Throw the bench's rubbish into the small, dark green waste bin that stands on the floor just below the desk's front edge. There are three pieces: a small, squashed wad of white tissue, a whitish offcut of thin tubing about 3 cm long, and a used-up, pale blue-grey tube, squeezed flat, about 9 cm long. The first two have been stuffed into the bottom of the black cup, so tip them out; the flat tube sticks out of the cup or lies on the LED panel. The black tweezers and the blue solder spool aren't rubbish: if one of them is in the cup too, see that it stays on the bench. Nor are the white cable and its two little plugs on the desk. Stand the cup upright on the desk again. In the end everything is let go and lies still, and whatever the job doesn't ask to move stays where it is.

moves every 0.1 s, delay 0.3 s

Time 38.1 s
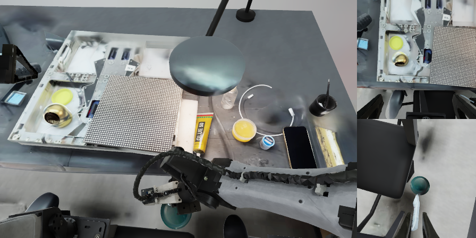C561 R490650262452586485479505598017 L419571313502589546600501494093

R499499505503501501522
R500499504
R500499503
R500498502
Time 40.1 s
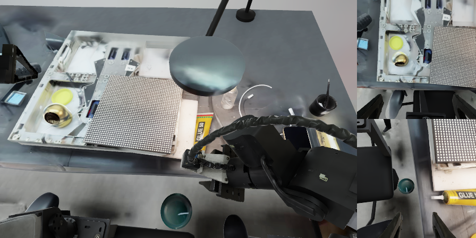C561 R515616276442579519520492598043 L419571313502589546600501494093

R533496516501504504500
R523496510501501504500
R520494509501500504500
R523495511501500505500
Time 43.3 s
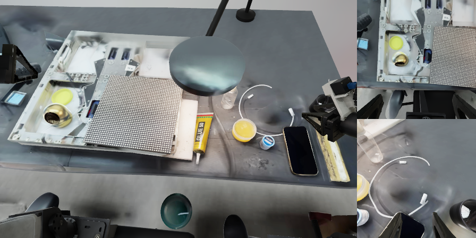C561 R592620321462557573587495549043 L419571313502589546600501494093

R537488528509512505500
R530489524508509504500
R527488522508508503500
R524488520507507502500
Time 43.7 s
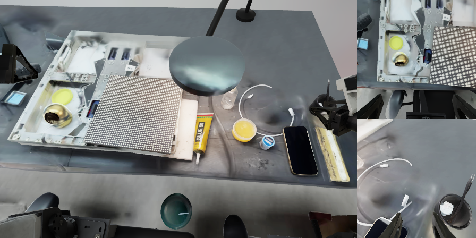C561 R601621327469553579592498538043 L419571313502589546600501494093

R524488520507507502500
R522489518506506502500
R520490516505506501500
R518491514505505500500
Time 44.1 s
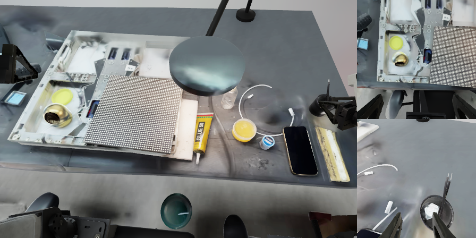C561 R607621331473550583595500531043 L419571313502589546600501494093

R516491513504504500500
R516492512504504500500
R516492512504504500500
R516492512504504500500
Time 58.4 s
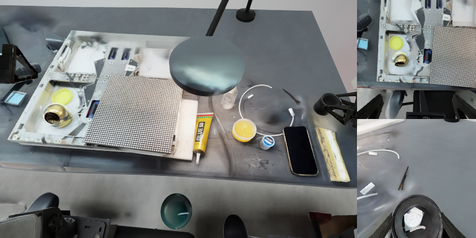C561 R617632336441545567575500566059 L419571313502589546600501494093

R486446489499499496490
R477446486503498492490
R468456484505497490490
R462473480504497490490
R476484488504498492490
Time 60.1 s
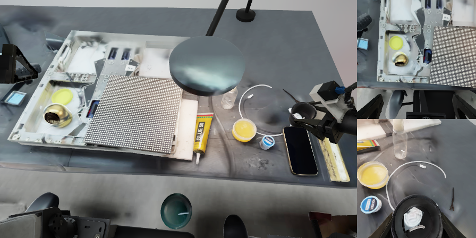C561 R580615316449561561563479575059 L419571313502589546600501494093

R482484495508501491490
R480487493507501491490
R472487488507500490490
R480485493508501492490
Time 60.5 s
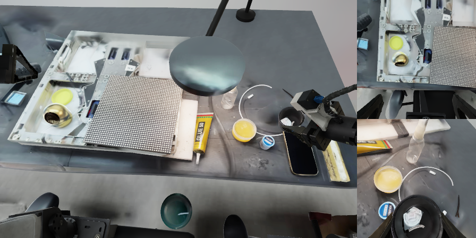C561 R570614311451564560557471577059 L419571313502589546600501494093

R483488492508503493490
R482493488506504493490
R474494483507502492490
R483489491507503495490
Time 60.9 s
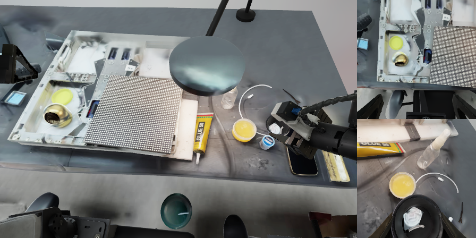C561 R560613305455566560551464578059 L419571313502589546600501494093

R487492491507505496490
R487497488506506496490
R478500480506504495490
R486495489507505497490
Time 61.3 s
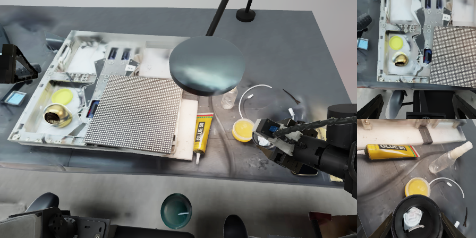C561 R551615298458568559545459579059 L419571313502589546600501494093

R488495491507507498490
R487497489507507498490
R478499482507505498490
R486495490507506500490
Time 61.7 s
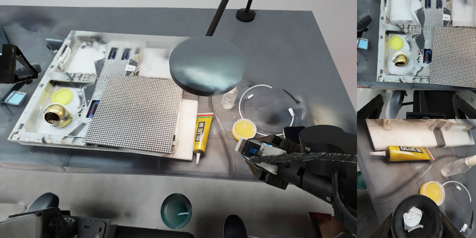C561 R543618289460570559539455580059 L419571313502589546600501494093

R488495492507508501490
R486496490507509501490
R476499482506506500490
R484497490506507501490
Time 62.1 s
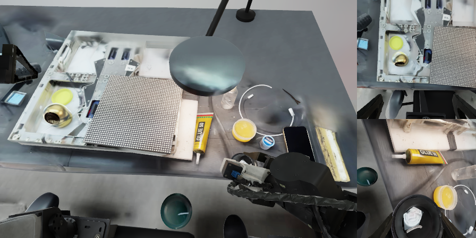C561 R536622281463571560535451580059 L419571313502589546600501494093

R485497493506509501490
R481494491507509503490
R473494485507506503490
R476488492507507506490
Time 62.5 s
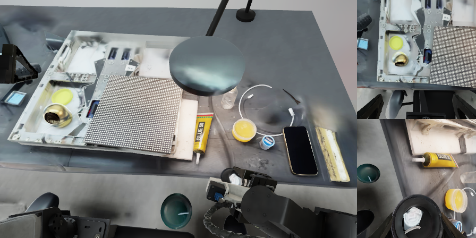C561 R530627272467573560530448580059 L419571313502589546600501494093

R477484497507508508490
R477482498506508509490
R476484496505506507490
R479485497505505506490
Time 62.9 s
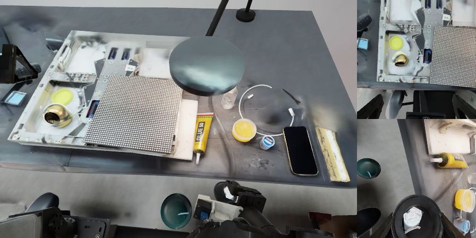C561 R525631265471574561526445579059 L419571313502589546600501494093

R482485499505505507490
R484486500505504506490
R484486501504504506490
R484485501504504506490
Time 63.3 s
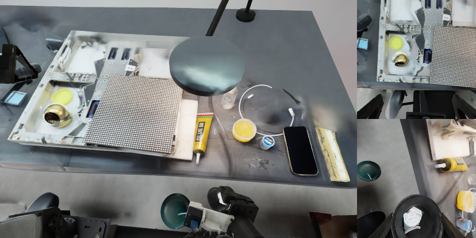C561 R520632261472573563527443578059 L419571313502589546600501494093

R483485501504503506490
R484486501504503506490
R486486503504503506490
R488485504503503506490
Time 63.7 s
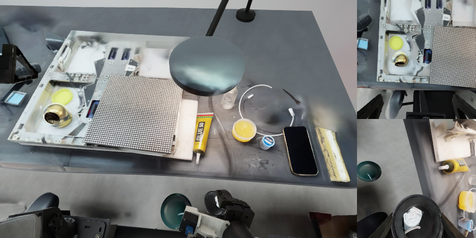C561 R518632260473572564528442577059 L419571313502589546600501494093

R489484505503503506490
R489483505503502506490
R489484505504502506490
R489484505504502506490
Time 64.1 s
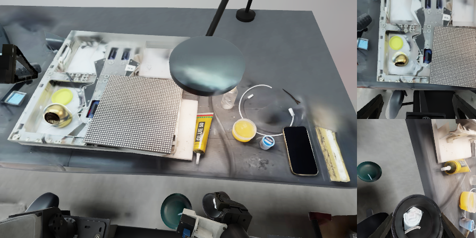C561 R518633259473572564528442577059 L419571313502589546600501494093

R490486505503502506490
R494491504502501504490
R497495502
R498496502
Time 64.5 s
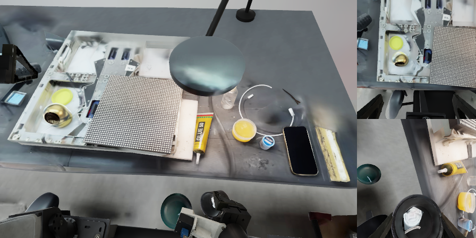C561 R516630260472570566531442575059 L419571313502589546600501494093

R498497501
R498498501
hold
hold
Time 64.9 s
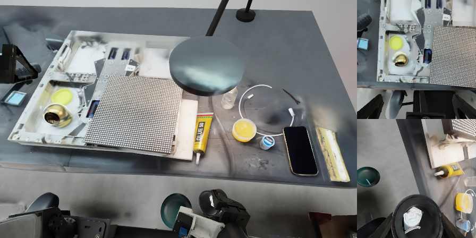C561 R515629260471569567532441574059 L419571313502589546600501494093

hold
hold
hold
R499515500501498495490
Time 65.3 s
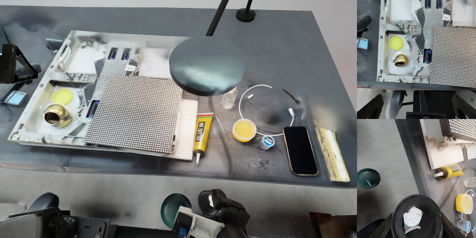C561 R515629260470568567532442574059 L419571313502589546600501494093

R497530500502497490490
R497544501504495485490
R499551501504495482490
R499549502505494484490
R500535502504496489490
R499533501504495489490
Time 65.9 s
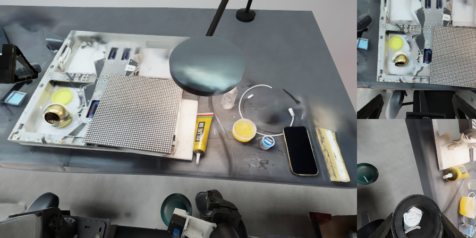C561 R513639260477570567522437574059 L419571313502589546600501494093

R498536501505495488490
R498545501505494484490
R500534500504495487490
R499532504504495488490
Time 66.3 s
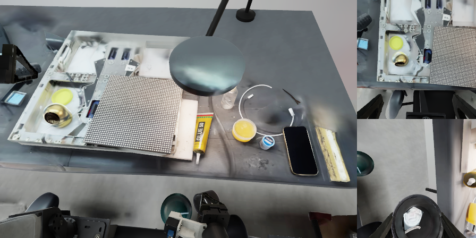C561 R512651261482570569511432572059 L419571313502589546600501494093

R497533508505495488490
R498543512505494484490
R504535510504496486490
R505531516504496486490
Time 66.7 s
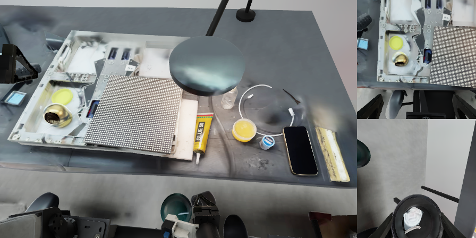C561 R510662262487569571500429570059 L419571313502589546600501494093

R503530521504495486490
R502537526505495483490
R506532520504495484490
R506529518504495484490
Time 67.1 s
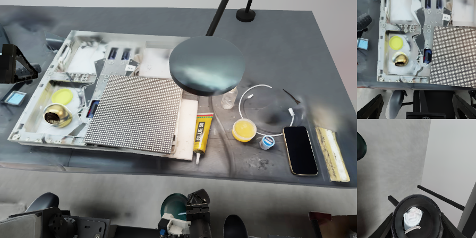C561 R508672266492568573489427567059 L419571313502589546600501494093

R506525517504495484490
R506526518504496484490
R511524516503496484490
R514519510502497486490
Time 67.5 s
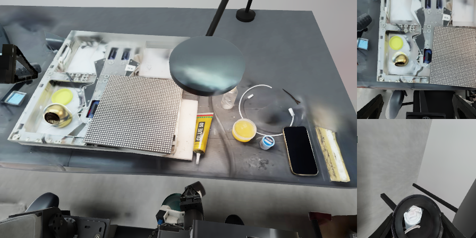C561 R505681273496566575478426564059 L419571313502589546600501494093

R514513504505498482490
R512509501508498479490
R513507498511499475490
R519506495511500472490
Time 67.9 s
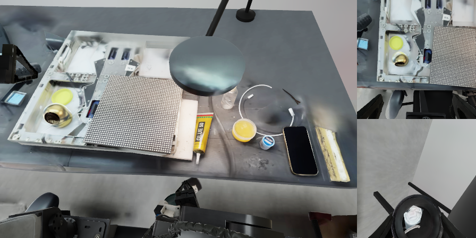C561 R504685277500564577472426561059 L419571313502589546600501494093

R524505493512500469490
R527503494512501468490
R529501495513501468490
R529500495514501468490
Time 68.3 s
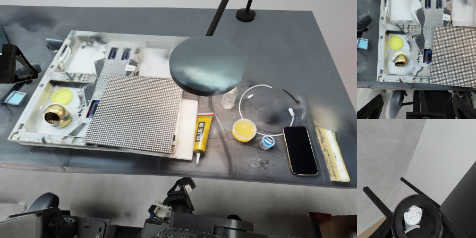C561 R499686278508554584460425552059 L419571313502589546600501494093

R528498495514501467490
R527497495514501467490
R527494495514501466490
R527492495514500465490
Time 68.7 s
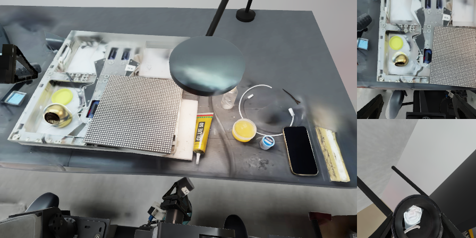C561 R498687277518541589447428544059 L419571313502589546600501494093

R528490496510500470490
R528488497506499475490
R525487497503499480490
R519491498502499484490
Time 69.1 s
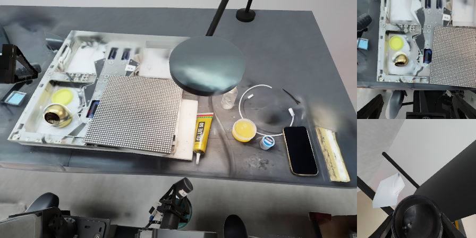C561 R498689277526526593436433537059 L419571313502589546600501494093

R517495498501499486490
R516497498501499487490
R515499497501499488490
R514500498500499490490
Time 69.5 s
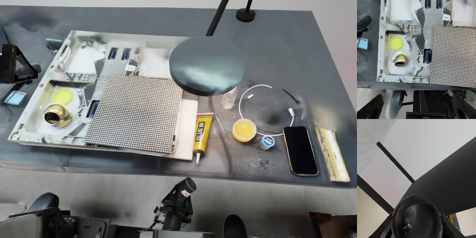C561 R501686277528522593432436535059 L419571313502589546600501494093

R510500498500500492490
R505498500500500496490
hold
hold
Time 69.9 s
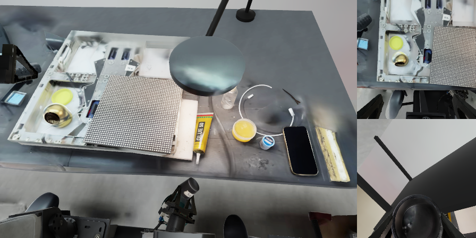C561 R504685276528519594426442534059 L419571313502589546600501494093

hold
hold
hold
R501496497497501505490
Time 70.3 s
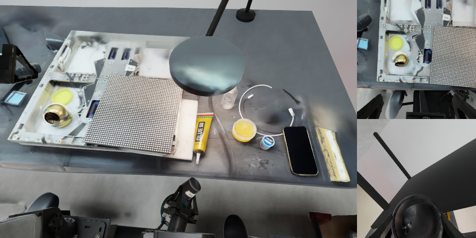C561 R505685276529518594424444534059 L419571313502589546600501494093

R503491494494501509490
R503484489490501517490
R495479485487501526490
R490479483485502531490
R490485482484502533490
R493490482483502532490
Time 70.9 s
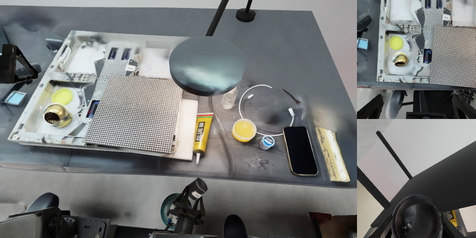C561 R511680274528524593426443537059 L419571313502589546600501494093

R495491482482502531490
R493487482482502531490
R490484482483502533490
R489479483484502533490
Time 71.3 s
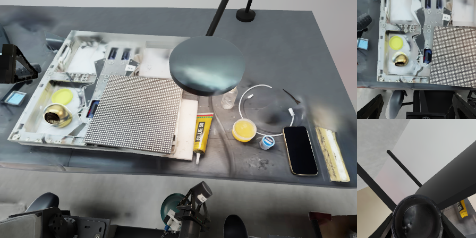C561 R514672269521542588442432546059 L419571313502589546600501494093

R490477484484502533490
R490472486485503533490
R490468487486503533490
R490463489488504533490
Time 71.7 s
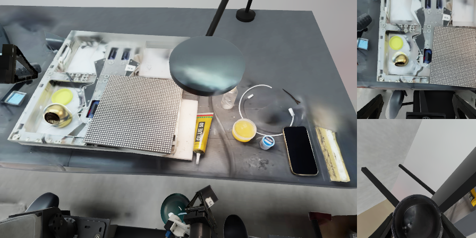C561 R517664265511557581462427556059 L419571313502589546600501494093

R492459491488506533490
R493455493489507533490
R496453495490508532490
R501452498490509530490
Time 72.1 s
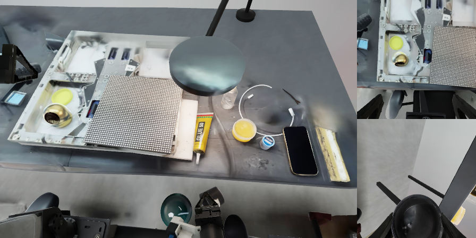C561 R518651262497566575484425565059 L419571313502589546600501494093

R506453501490509529490
R514455509490509528490
R520457516490508528490
R523469523491506523490
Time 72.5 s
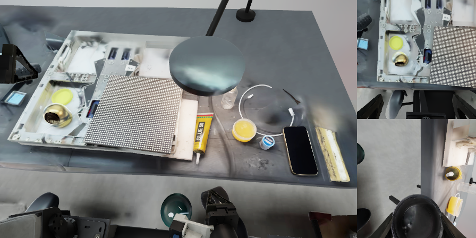C561 R518635262482568571510429570059 L419571313502589546600501494093

R521479525493503518490
R517487525495499514490
R505492515496495511490
R501491518498493512490
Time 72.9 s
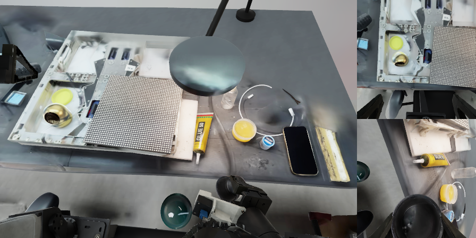C561 R529623270476568569535440572059 L419571313502589546600501494093

R499489523499492513490
R506488531501494514490
R496485524503492514490
R493483525504490514490
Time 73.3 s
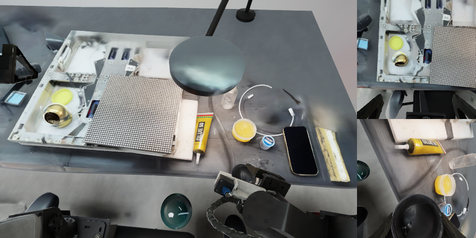C561 R539624277478572566540445574059 L419571313502589546600501494093

R494481529505490514490
R502479537506492515490
R495479530508491514490
R493477532509489514490
